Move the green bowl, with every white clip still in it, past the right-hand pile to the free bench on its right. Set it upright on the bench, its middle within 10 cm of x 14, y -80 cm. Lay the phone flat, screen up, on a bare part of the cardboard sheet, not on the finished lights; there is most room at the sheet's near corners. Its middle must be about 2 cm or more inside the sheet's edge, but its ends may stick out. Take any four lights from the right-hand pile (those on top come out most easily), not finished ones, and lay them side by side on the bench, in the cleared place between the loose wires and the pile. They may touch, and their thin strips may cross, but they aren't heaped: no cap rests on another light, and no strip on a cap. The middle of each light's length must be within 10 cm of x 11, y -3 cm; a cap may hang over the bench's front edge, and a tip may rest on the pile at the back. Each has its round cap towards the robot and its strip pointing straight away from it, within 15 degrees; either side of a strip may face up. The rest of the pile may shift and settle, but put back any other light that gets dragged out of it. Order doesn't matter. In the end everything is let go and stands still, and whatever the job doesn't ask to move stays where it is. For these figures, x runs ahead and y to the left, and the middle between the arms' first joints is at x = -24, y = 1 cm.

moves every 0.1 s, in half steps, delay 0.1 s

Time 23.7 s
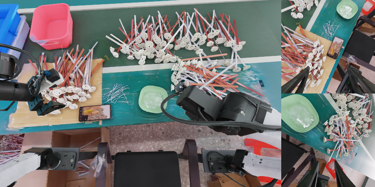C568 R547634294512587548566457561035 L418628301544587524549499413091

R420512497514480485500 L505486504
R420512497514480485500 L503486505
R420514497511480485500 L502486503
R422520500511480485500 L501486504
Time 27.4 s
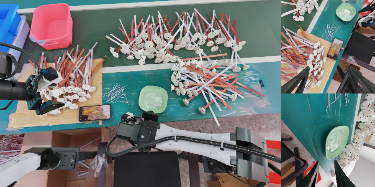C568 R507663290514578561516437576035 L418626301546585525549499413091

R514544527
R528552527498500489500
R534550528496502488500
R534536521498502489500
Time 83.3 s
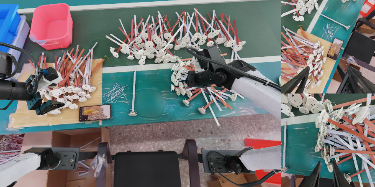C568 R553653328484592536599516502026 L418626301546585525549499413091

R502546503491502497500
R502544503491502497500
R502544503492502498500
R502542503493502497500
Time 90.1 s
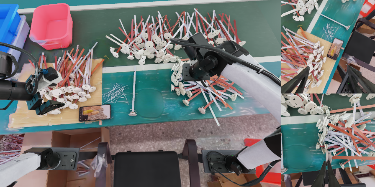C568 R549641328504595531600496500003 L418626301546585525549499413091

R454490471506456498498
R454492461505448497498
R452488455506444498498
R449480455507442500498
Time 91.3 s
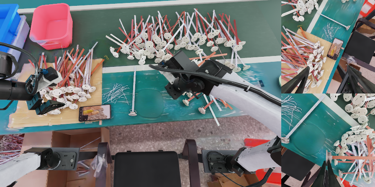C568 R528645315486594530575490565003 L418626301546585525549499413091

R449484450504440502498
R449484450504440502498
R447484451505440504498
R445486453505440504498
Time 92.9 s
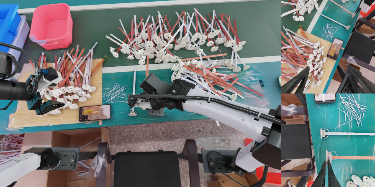C568 R503660297468595506503495600003 L418626301546585525549499413091

R492532478485494503498
R494530480485494503498
R496526481488494504498
R496524483489496502498
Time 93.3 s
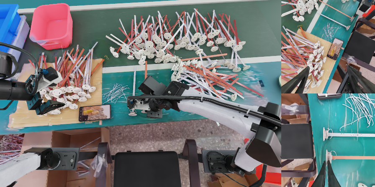C568 R502665295468595501501500600003 L418626301546585525549499413091

R497522485489496502498
R498524487489496502498
R501522487489496502498
R502516489489496502498
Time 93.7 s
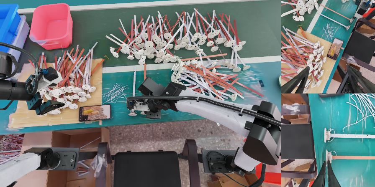C568 R502668294468595498501503600003 L418626301546585525549499413091

R502510492492498503498
R502506492494498502498
R502504492495496503498
R502504492494496502498
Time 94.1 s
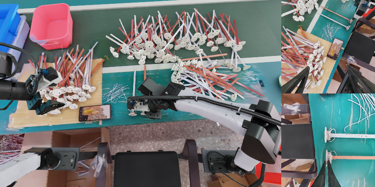C568 R502669294468595496501504600003 L418626301546585525549499413091

R502504492494496502498
R502504492
R502504492
R502502492
R502502492
R500502493
R502502492
R500502493
R500502493
R500502493
R500502493
R500502493
R501502494
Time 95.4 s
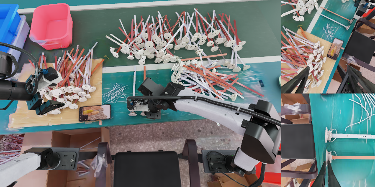C568 R502669293468594495500505600003 L418626301546585525549499413091

R502502496
R502502496
R503502498
R503502498
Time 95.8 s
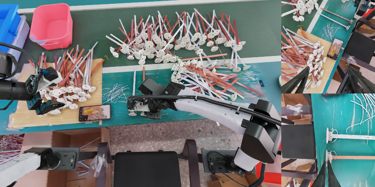C568 R501669293467594494499506600003 L418626301546585525549499413091

R503502498
R503502498
R503502498
R503502498500502500525
R503502498500502500525
R502500499500502500516
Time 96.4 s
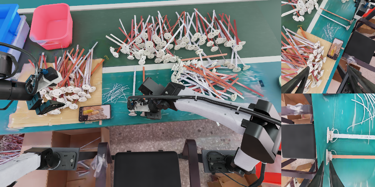C568 R502670293467594493499507600018 L418626301546585525549499413091

R497494502
R497494502
R497494502
R497494502
R497494502
R497494502
R497494502
R497494502
R497494502
R497494502
R497494502
R497494502
R497494502
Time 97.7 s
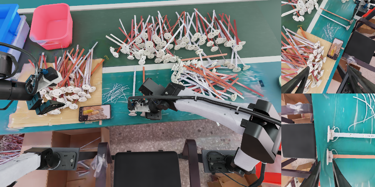C568 R502670292467594493499508600026 L418626301546585525549499413091

R497496502
R497496502
R498496501
R498496501
R498496501
R498496501
R498496501
R498496501
R498496501
R498496501
R498496501
R498496501
R498496501
R498496501
R498496501
R497462502507500507500
R495428506513500515500
R506406520515512519500
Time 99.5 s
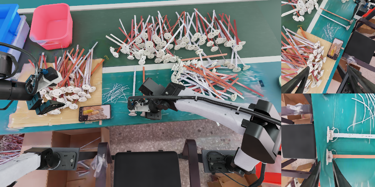C568 R502668293466594494500506600026 L418626301546585525549499413091

R523406530512526518500
R546442541504540509500
R562476547497550502500
R566498547493554497500
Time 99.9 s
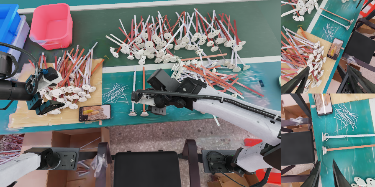C568 R504653298455589505511500599026 L418626301546585525549499413091

R565500545492556496500
R563494546493556497500
R565490548492556498500
R567490548492556498500
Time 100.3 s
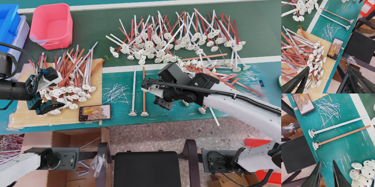C568 R513651305458589514538503593026 L418626301546585525549499413091

R568492546492558498500
R568492543492558498500
R570492542491558497500
R571494543491556497500
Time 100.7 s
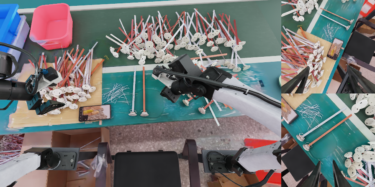C568 R522648313462590523562507578026 L418626301546585525549499413091

R568490546493556497500
R564482551496558501500
R562474552498558501500
R562470555498558501500
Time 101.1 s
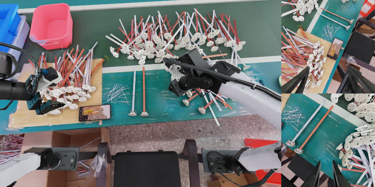C568 R532648319470591527581510558026 L418626301546585525549499413091

R562472555497558499500
R563476556497558499500
R563484556497558499500
R565494555493558497500
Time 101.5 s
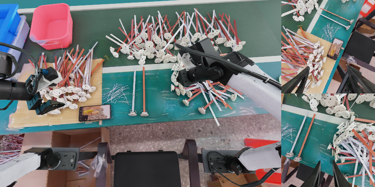C568 R541642327477591534594512532026 L418626301546585525549499413091

R564502553491558497500
R566506557492558496500
R568508560493558497500
R572514562493556497500
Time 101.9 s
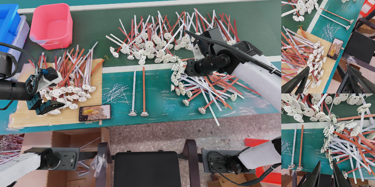C568 R550640335486592536599514504026 L418626301546585525549499413091

R570518559493550497500
R560522548495542496500
R551524538495532496500
R543524531495526496500
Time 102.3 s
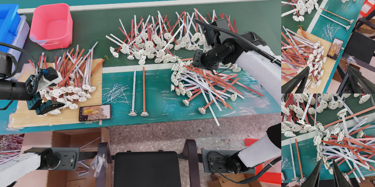C568 R560640343493593537597515480026 L418626301546585525549499413091

R539524529495520493500
R534524525495518493500
R529524521495514493500
R527524518495514493500
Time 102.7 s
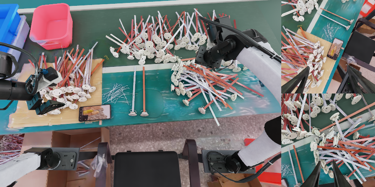C568 R564641347496593537595515471026 L418626301546585525549499413091

R527522518495512493500
R527522518495512493500
R527522518495512493500
R523522516495510493500
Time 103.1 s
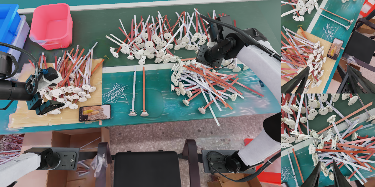C568 R566642349498593537593515467026 L418626301546585525549499413091

R520520511495506493500
R515518507495504493500
R515518507497504495500
R515518507497504495500
R513518505495504493500
R513518505495504493500
R512518506497504495500
R512518506495504493500
R512518506495504493500
R512518506495504493500
R513518505495504493500
R513518505495504493500
R512518506495502493500
R512518506495502493500
R512518506495502493500
R512518506495502493500
R512518504495502493500
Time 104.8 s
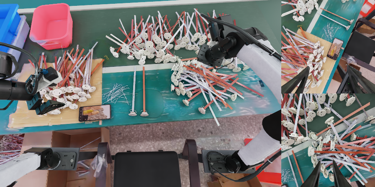C568 R567643350499593537592515465026 L418626301546585525549499413091

R512516504497502495500
R509510503
R506508501
R506508501
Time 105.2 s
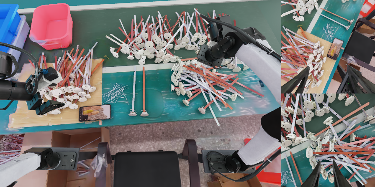C568 R568644350500593536592513464026 L418626301546585525549499413091

R506508501
R506508501
R506508501
R506508501
R504508499
R503506501
R502504499
R500504500
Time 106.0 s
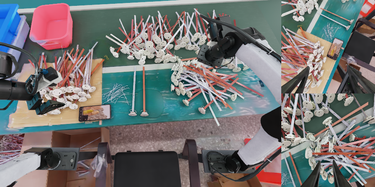C568 R569644351501593536592513464026 L418626301546585525549499413091

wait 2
R503522508
R505534514498502501500
R506544513
R506538501
R502536499
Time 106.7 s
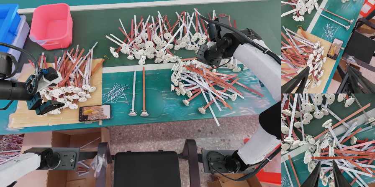C568 R569648353502593537592513463026 L418626301546585525549499413091

R501532502
R501534502497500502500
R502536499
R501532497
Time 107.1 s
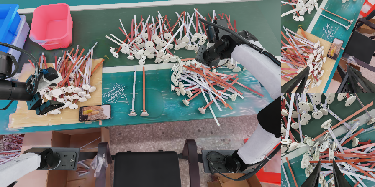C568 R570651355502593537591514462026 L418626301546585525549499413091

R499532496
R498532497
R499528496
R498524494
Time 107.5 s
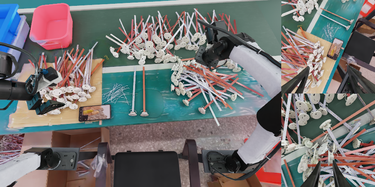C568 R570653356502593537591514461026 L418626301546585525549499413091

R497518492
R497516492
R496516491
R496516491
R496516491
R495514493
R495514493
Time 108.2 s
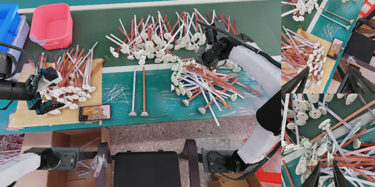C568 R571654356502593536591513461026 L418626301546585525549499413091

R495510493
R495510493
R495510493
R495510493
R495510493
R495510493
R497508495
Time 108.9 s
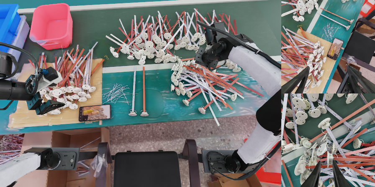C568 R570655356502593536591513462026 L418626301546585525549499413091

R496504498
hold
hold
hold
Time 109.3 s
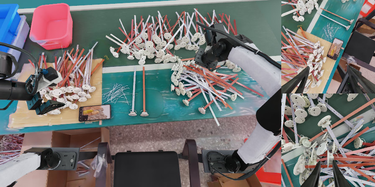C568 R570656355501594535592513462026 L418626301546585525549499413091

R500500500500502500474
R500500500500502500474
R500500500500502500492
hold
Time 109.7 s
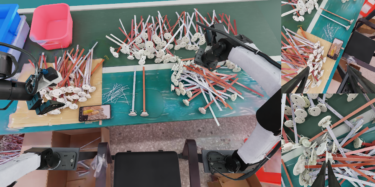C568 R570656355501594535592513462003 L418626301546585525549499413091

hold
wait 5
R497472499507502500498
R497442499513502501498
R492424496510502486498
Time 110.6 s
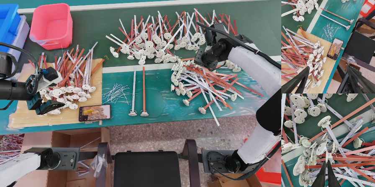C568 R570656355502594535591513462003 L418626301546585525549499413091

R485406493505500472498
R482400505507500461498
R479424515505500455498
R490456510499502452498
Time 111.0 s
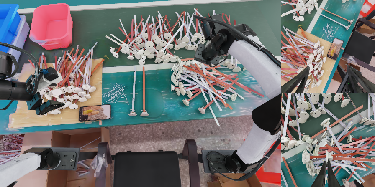C568 R568645352513594532592501461003 L418626301546585525549499413091

R494464509497502453498
R499464513504502468498
R502466518514500481498
R506470513512500489498
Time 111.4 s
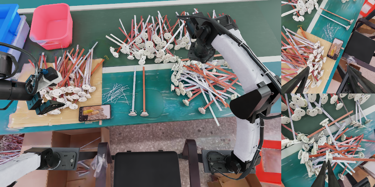C568 R566643352530592525590481461003 L418626301546585525549499413091

R506472505509498492498
R503474505507498493498
R502476503507498493498
R501476504507498493498
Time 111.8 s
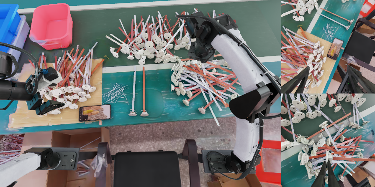C568 R566642353532591527590480460003 L418626301546585525549499413091

R501478504507498493498
R501480504505496494498
R499480503505496494498
R499480503505496494498
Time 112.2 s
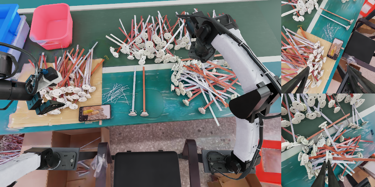C568 R567642353532591527589480459003 L418626301546585525549499413091

R499480503505496494498
R499480503505496494498
R499480503505496494498
R499484503505496497498
R498488501
R500490500
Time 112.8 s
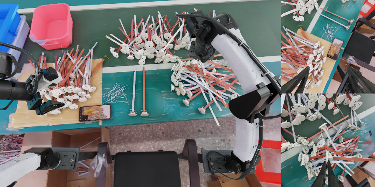C568 R567641354534590528589479459003 L418626301546585525549499413091

R500492500
R500492500
R500492500
R499492498
R499492498
R499492498
R499492498
R499492498
R487492485501482497498
R475494471501468497498
R468492454499454496498
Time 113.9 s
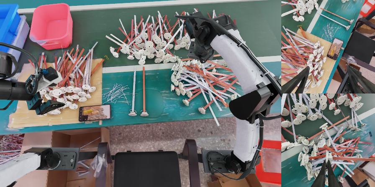C568 R566642353534589530590478463003 L418626301546585525549499413091

R465480446499448496498
R467476445499446496498
R465484446498446497498
R463492446496444498498
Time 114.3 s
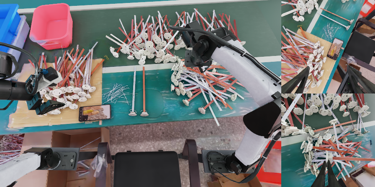C568 R560642346528588539596475487003 L418626301546585525549499413091

R461496444494444499498
R459496443494442499498
R459496443494442499498
R457496445494442499498
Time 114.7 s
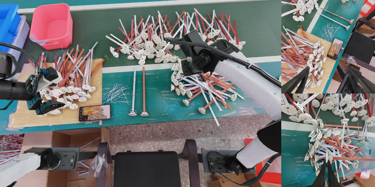C568 R554642339519588544595473514003 L418626301546585525549499413091

R457498445494442499498
R457498445496442501498
R458498442496442501498
R456498443496442501498
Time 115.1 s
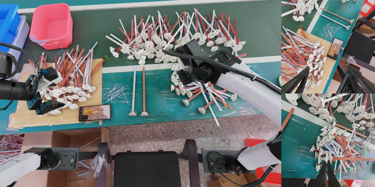C568 R547642331508588546586471541003 L418626301546585525549499413091

R456498443496442501498
R456500443496442501498
R455500441494440499498
R455500441496440501498
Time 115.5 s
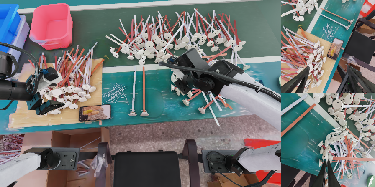C568 R541642323497589546571469564003 L418626301546585525549499413091

R455500441496440501498
R456500440494442502498
R454500440494442502498
R454500440495440503498
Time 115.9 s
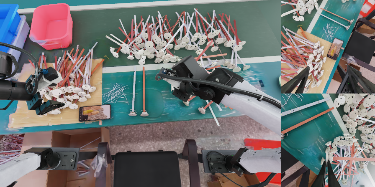C568 R535643316488590542549468581003 L418626301546585525549499413091

R454500440495440503498
R455500439495440503498
R454500437495440503498
R453506435494440502498
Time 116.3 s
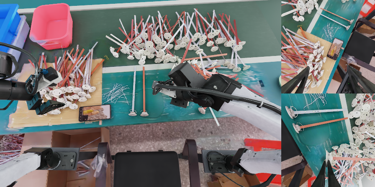C568 R528644308479591536523469592003 L418626301546585525549499413091

R452512434492440503498
R456534436488448504498
R459558441485458506498
R466568448482466505498
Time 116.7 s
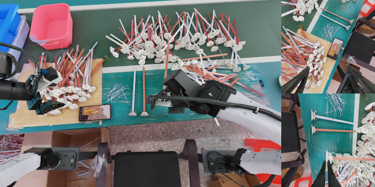C568 R521646301471591528497470595003 L418626301546585525549499413091

R475582454477478501498
R481584462475488503498
R486580466475494503498
R491566470478496503498
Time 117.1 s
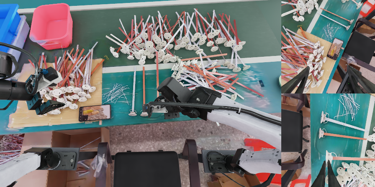C568 R517656297468593520488475596003 L418626301546585525549499413091

R493556473478496503498
R496548476479498505498
R498544480479498505498
R499540481481500504498
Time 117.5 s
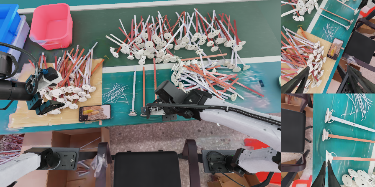C568 R516663295468594514487480597003 L418626301546585525549499413091

R499536481481500504498
R500534483483500504498
R501534484483500504498
R504534485482500502498
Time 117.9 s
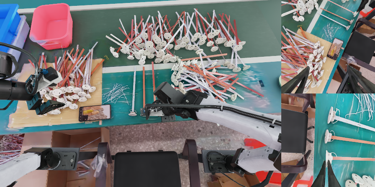C568 R515666294467594511486484598003 L418626301546585525549499413091

R505530487482502502498
R505522489485502503498
R506516491488502504498
R506516491489502505498
